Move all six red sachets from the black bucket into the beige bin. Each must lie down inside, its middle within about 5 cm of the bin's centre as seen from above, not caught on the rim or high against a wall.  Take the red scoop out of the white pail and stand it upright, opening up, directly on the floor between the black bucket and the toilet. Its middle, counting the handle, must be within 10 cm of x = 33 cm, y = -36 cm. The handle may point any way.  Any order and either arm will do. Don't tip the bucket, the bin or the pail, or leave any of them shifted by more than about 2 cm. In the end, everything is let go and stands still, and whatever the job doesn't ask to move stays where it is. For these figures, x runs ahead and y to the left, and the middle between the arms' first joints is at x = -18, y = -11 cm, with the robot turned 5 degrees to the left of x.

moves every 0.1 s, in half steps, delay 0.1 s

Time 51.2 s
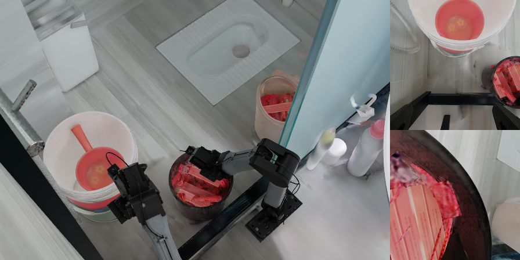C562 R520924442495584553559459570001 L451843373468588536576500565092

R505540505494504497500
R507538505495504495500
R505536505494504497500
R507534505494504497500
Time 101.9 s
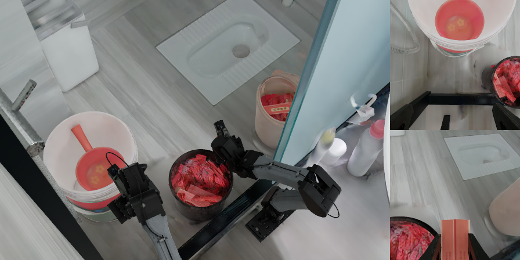C562 R531894450484563576596491528032 L451843373468588536576500565092

R560478549514560502490
R560480547516560504490
R560480547518560505490
R560480543518560503490
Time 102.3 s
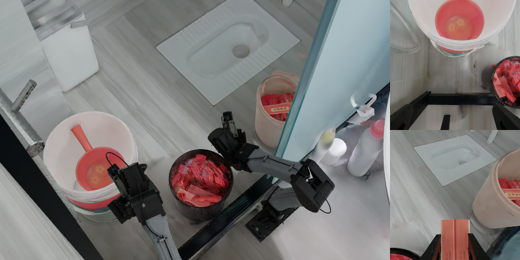C562 R539890457506558581599490500032 L451843373468588536576500565092

R560478543518560503490
R560476543518558503490
R560476543520558505490
R559476541520558503490
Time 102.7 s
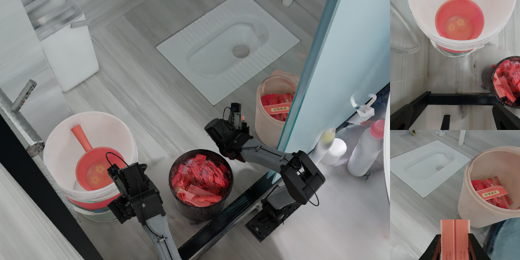C562 R547886462529553580596490472032 L451843373468588536576500565092

R557478539522558503490
R555478540524558503490
R555478540524558503490
R555478540526556504490
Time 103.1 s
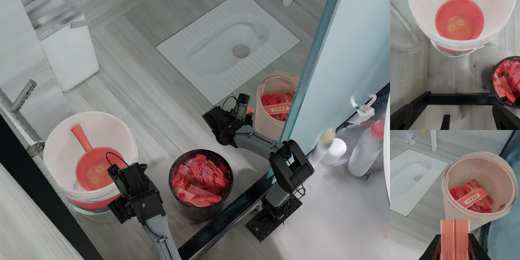C562 R555882467550549571584491447032 L451843373468588536576500565092

R546480533528556504490
R539484526528556504490
R531488527532556505490
R529492526535556507490
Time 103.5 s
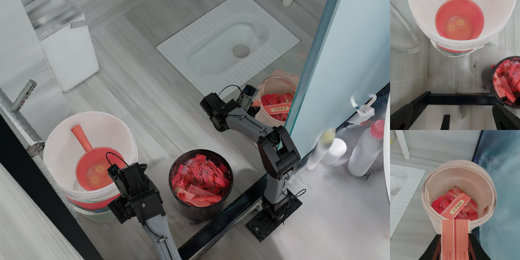C562 R562879470569545557567490426032 L451843373468588536576500565092

R541492536540552504490
R554492546540548502490
R570496550533536495490
R576500549526526490490
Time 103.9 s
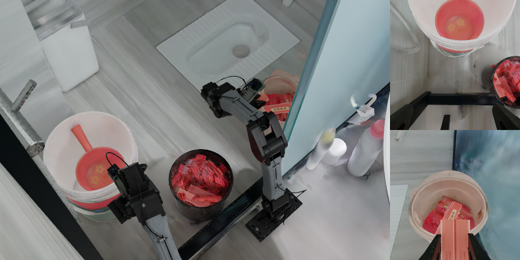C562 R568877475582539541545500411032 L451843373468588536576500565092

R581502544514520484490
R556504530504512484490
R557510528499512480490
R562514531499514478490
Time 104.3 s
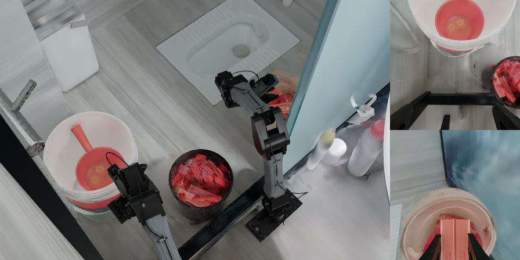C562 R579877480588534534533509406032 L451843373468588536576500565092

R580520536502520474490
R559516525499514478490
R544536518499508480490
R534554517499504482490
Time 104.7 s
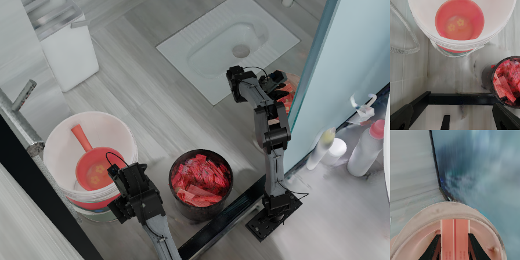C562 R589878485592527527525511404032 L451843373468588536576500565092

R533568507489504480490
R533584495477508491490
R523580493478506501490
R515570496484506510490
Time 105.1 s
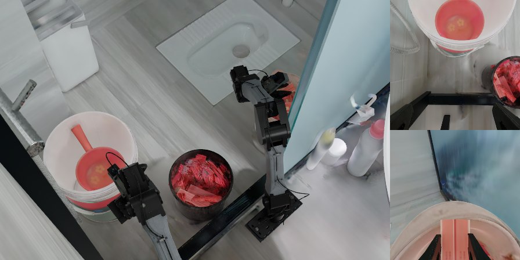C562 R593885488594524525523511403032 L451843373468588536576500565092

R510556497488506510490
R508554499492506513490
R508550501494506515490
R508546501494506515490
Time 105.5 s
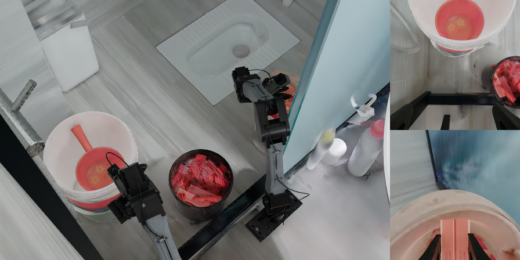C562 R594891488593531522521508402032 L451843373468588536576500565092

R508544501494506515490
R506546499494506513490
R506546499492506513490
R506546499492506511490
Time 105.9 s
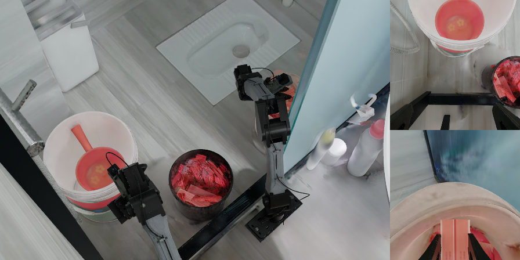C562 R594894489590538520518509402032 L451843373468588536576500565092

R506538499495506507490
R507532497495504503490
R507528495
R507526495
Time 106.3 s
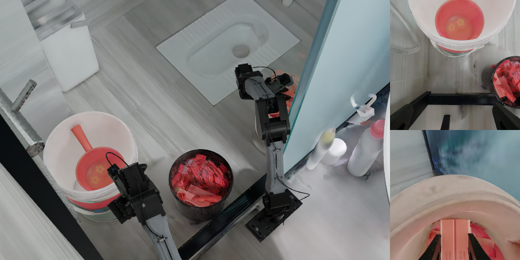C562 R594897489589542518517508402032 L451843373468588536576500565092

R507524493
R507524493
R507520495
R505514495
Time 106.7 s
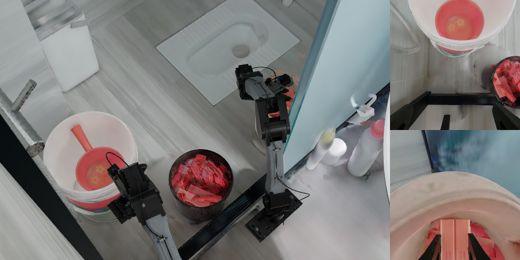C562 R594898489589543517516507402032 L451843373468588536576500565092

R503508494
R503508494
R501508494
R501508494
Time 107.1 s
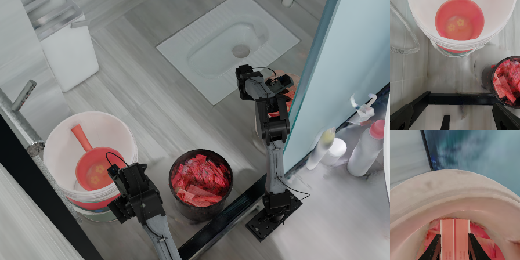C562 R594899489589543517516507401032 L451843373468588536576500565092

R501508494
R501508496
R501506496
R501506496
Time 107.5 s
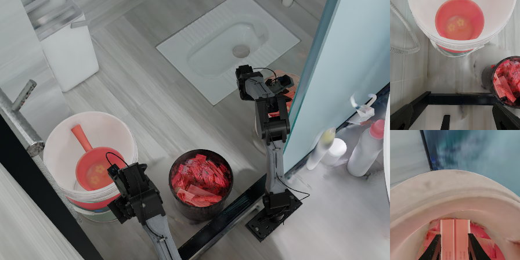C562 R594899489589542517515507401032 L451843373468588536576500565092

R501506496
R500506498
R500506498
R500506498
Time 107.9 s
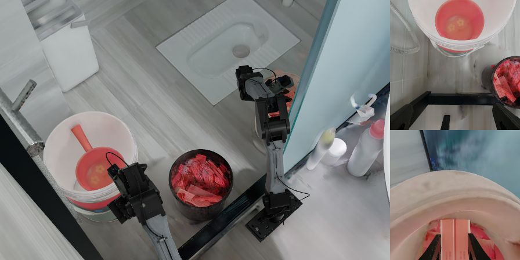C562 R595899489589542517515507401032 L451843373468588536576500565092

R498506498
R498506500
R498506500
R498506500
R498506500
R498506500
R498504500
R498504500
R498504500
R500504500
R500504500
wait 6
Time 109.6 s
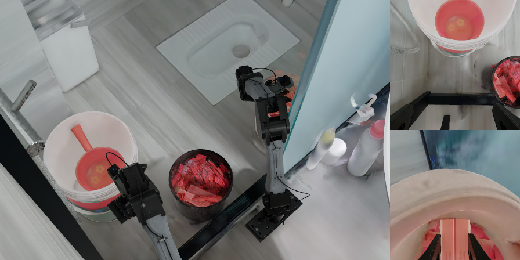C562 R595899489589542517515506401032 L451843373468588536576500565092

hold
hold
R500486500504500503514
R500470500510500503511
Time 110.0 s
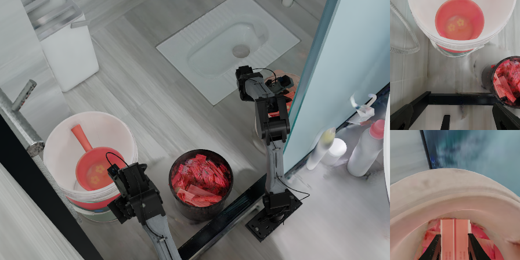C562 R594900488589543516516505401033 L451843373468588536576500565092

R485448494514496502507
R473418490522494499500
R453402479524488501500
R432386478528482504500
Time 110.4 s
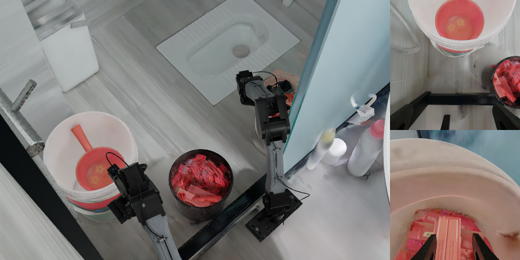C562 R593904483587548514516499401043 L451843373468588536576500565092

R441396487528484502500
R439412487525484506500
R438426483520484505500
R432428482517482507500
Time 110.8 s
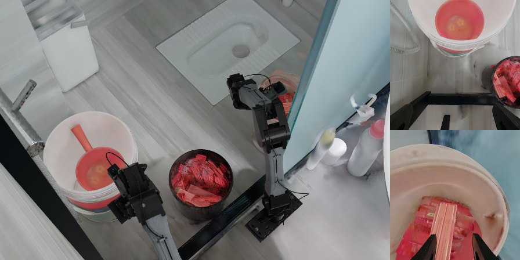C562 R584899479583552522526500403043 L451843373468588536576500565092

R448426495523488505500
R458426498523490505500
R464428497524492503500
R462430497524490503500
